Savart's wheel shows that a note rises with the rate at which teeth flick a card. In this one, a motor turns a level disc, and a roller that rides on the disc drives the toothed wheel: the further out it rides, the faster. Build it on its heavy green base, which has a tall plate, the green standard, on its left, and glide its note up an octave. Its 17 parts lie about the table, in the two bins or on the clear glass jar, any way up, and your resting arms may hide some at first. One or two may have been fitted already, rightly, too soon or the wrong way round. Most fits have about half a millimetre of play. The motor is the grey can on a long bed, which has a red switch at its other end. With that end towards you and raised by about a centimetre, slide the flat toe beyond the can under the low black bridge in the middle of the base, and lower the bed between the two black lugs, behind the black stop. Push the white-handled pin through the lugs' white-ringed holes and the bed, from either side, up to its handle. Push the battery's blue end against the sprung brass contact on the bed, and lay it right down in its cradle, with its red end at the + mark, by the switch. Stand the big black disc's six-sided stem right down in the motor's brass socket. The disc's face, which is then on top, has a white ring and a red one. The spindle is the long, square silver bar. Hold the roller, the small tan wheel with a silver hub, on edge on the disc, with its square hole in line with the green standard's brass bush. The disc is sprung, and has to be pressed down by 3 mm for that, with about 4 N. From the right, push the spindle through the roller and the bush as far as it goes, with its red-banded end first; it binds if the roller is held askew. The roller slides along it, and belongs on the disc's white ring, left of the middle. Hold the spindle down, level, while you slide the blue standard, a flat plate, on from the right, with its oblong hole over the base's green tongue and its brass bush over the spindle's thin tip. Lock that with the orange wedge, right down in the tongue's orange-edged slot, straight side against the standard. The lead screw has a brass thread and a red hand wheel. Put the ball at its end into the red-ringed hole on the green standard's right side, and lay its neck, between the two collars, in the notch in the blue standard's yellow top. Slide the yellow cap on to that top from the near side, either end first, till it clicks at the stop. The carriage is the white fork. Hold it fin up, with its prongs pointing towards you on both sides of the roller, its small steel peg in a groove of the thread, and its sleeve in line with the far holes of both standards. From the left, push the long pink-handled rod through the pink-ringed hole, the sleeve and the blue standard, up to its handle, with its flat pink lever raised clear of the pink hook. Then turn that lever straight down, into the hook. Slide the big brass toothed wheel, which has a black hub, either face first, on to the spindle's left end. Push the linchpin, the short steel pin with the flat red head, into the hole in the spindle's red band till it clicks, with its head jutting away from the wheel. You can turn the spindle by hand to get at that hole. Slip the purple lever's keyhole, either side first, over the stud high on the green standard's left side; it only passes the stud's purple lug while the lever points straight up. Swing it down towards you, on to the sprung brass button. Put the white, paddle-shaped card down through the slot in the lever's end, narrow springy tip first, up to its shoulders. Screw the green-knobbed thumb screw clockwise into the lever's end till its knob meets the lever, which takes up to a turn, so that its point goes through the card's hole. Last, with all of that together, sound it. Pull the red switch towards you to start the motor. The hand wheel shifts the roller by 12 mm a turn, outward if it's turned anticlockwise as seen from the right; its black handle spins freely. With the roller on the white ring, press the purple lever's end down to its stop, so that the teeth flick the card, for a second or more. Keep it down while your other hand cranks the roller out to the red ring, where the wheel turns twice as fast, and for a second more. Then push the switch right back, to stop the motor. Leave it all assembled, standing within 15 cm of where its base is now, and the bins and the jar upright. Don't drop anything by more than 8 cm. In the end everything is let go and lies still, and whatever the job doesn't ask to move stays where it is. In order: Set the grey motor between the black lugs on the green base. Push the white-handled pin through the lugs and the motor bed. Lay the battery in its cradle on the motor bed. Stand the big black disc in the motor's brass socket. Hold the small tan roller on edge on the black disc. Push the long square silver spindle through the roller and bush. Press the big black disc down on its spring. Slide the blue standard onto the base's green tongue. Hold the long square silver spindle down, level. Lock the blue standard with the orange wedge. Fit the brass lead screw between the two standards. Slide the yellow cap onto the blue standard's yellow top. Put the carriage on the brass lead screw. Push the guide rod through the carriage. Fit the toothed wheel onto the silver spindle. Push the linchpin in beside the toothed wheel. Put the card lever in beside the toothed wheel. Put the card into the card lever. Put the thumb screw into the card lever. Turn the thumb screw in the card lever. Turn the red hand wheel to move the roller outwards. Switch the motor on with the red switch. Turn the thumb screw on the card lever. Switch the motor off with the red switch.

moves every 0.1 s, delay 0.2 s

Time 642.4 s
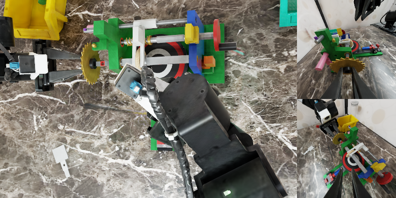C571 R458627263436558551561498579022 L419650281597525505500516401022

L500503499
hold
hold
hold
hold
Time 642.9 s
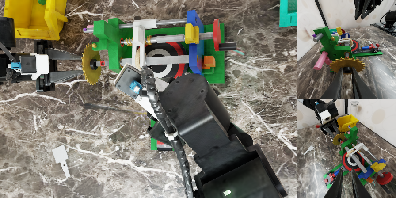C571 R458627263436558551561498579022 L419650281597525504500515401022

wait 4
L502499500
L504499500
L505499500
L505497501
L505496502
L506495502
